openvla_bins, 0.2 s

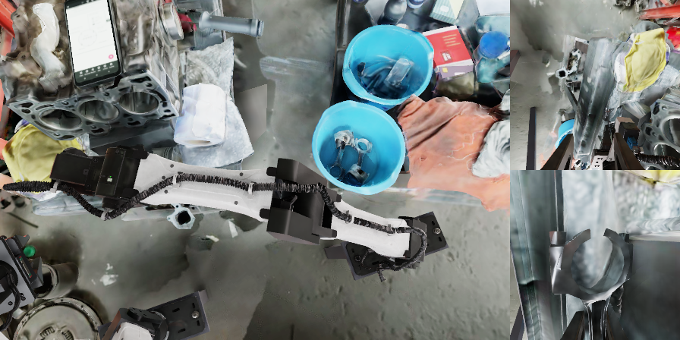R -237 -3 750, -20 -15 97, -18 -97 -19, 18. L -362 130 597, -10 -21 97, -33 -91 -23, 37. Camera 1247, 0 -23 -97

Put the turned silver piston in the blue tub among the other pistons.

138 130 120 126 130 128 0 128 128 128 128 128 128 103
